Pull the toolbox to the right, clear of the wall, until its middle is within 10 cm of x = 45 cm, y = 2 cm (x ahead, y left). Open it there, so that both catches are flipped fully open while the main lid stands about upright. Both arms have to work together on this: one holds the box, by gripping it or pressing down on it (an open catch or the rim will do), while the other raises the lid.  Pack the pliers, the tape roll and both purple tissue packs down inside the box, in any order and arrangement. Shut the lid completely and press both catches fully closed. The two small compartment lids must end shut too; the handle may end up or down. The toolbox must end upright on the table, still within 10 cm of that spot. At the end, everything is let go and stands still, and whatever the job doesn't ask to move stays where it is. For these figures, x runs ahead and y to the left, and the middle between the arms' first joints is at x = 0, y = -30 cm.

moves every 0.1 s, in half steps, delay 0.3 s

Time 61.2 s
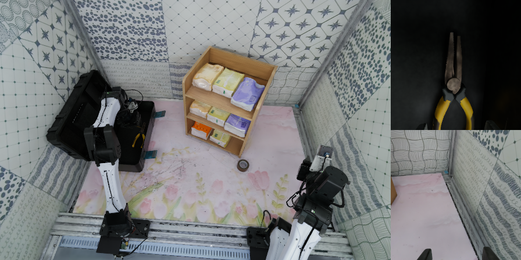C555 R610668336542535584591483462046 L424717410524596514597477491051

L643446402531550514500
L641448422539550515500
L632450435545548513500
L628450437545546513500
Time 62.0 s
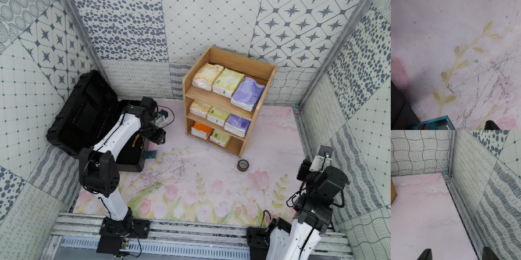C555 R610668336542535584591483462046 L467705375523596517581490442051

L651480477525502490509
L655488481523498488505
L661490485521496486507
L668480488523496482505
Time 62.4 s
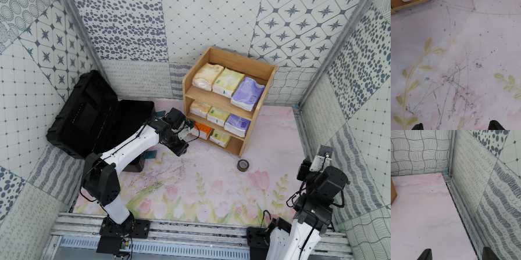C555 R610668336542535584591483462046 L492705365527594522570497429060

L670474488523498480508
L671472486523498480505
L667474484521498481507
L665478482519498483505
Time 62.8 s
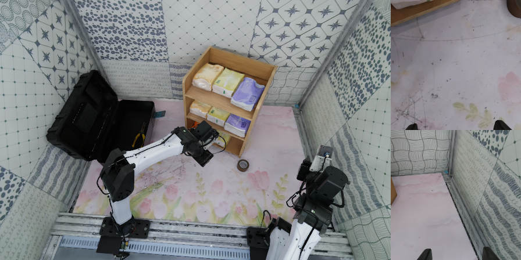C555 R610668336542535584591483462046 L518709358530592524565498424070

L642494492517498483505
L620512500515496485500
L579540514513494489500
L560554528511492489500
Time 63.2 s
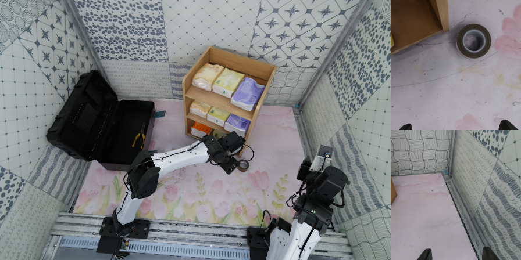C555 R610668336542535584591483462046 L546712353536589527561499421077

L542540531511492487500
L536520530511494487500
L526494526511494487500
L519480521511494487500
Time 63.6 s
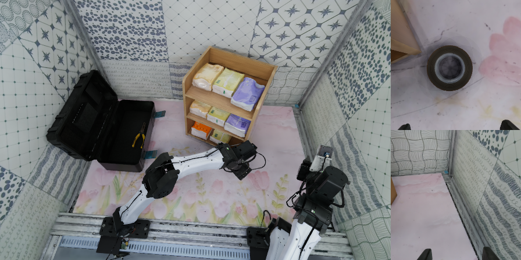C555 R610668336542535584591483462046 L554725353535589527561500421078

L513474517511494489500
L511474515509494491500
L507476516509494491500
L505476516508494493500
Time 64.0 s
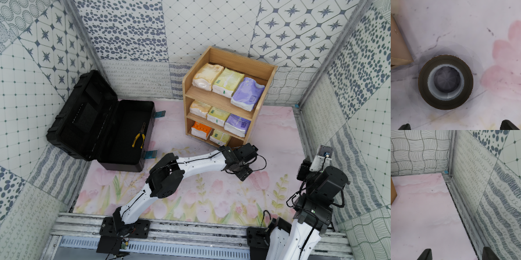C555 R610668336542535584591483462046 L557727354538588528561499421078

L505476514508494493500
L505476514508494493500
L505476514508494493500
L505476514508494493500
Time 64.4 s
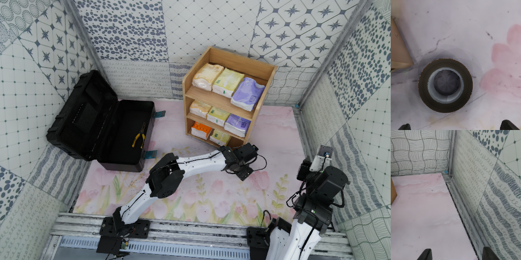C555 R610668336542535584591483462046 L557727354538588529561499421078

L505476514508494493500
L507476512508494493500
L507476512508496493500
L505478510506496494500
L505480508506498494500
L504480506506498494500
L502480506504498496500
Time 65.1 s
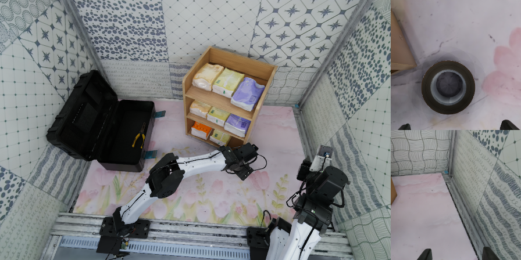C555 R610668336542535584591483462046 L557727355538587530562500422078

L502480506504498496500
L502478506504498496500
L502478506504498496500
L502478506504498496500
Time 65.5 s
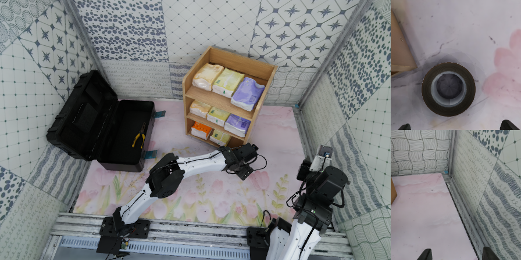C555 R610668336542535584591483462046 L557727355538587531562500422078

L502478506504498496500
L502478504504498496500
L502478504504498496500
L502480504
L502478504
L502480504
L509496513502512496500
L516514525502524496500
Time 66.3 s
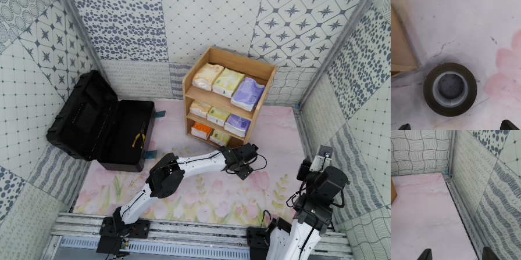C555 R610668336542535584591483462046 L557727356538587532563501422078

L526532530502534494500
L533552536502540496500
L536558526500532498500
L539548513500524496500
L528530500500516496500
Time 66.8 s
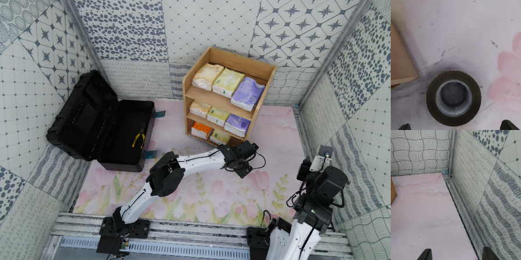C555 R610668336542535584591484462046 L558730360541586529555501417078

L518518495500512498500
L512512493498508498487
L510514493498508500487
L508518493496506500481
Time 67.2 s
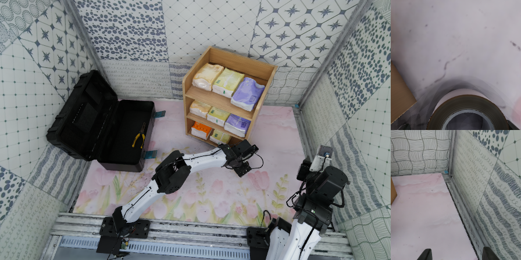C555 R610668336542535584591483462046 L560738362542587525550501413078

L505520492496506502487
L503518492496506502481
L501522492496506502485
L499522492496506504486
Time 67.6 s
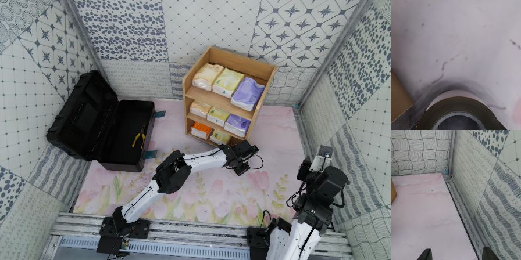C555 R610668336542535584591484462046 L561739362542587524549501413057

L499522492496506504486
L499522492496506504490
L499522492496506504490
L499522492496504504490
L499522492496504504490
L495520492496504504490
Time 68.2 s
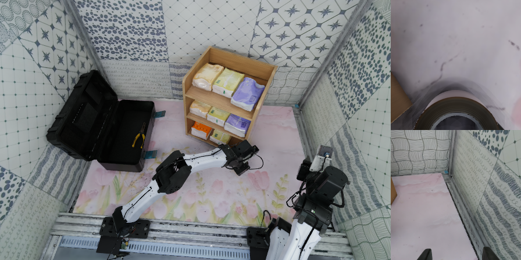C555 R610668336542535584591483462046 L561739362542587524548501413057

L495520490496502504490
L493522490496502504490
L493522490496502504490
L493520490496502504490
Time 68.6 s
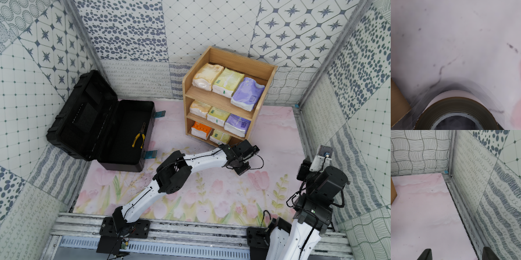C555 R610668336542535584591483462046 L561739362543587524548501412057

L493520490496502504490
L493520492496502504490
L493520490496502504490
L495520490496502504490
L493522490496502504490
L493522490496502504490
L493522490496502504490
L493520490496502504490
L493520490496502504490
L493520492496502504490
L493520490496502504490
L493520490496502504490
L493520490496502504490
L493520490496502504490
L491486487498502502490
L487452481500502500490
L468400474
L452352467500502498490
L436316470502500494490
L432294481505498486490
L404324499505490488490
L377370515502484494490
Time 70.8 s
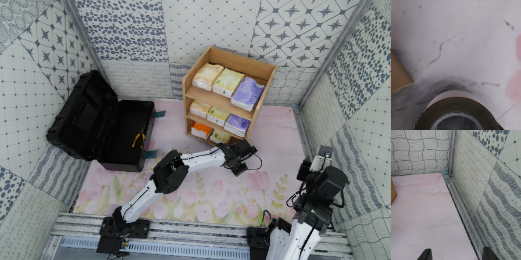C555 R610668336542535584591483462046 L554731358538590521547501412057

L346418531498478502490
L333440542496474504490
L333444542496474502490
L338436537498476500490
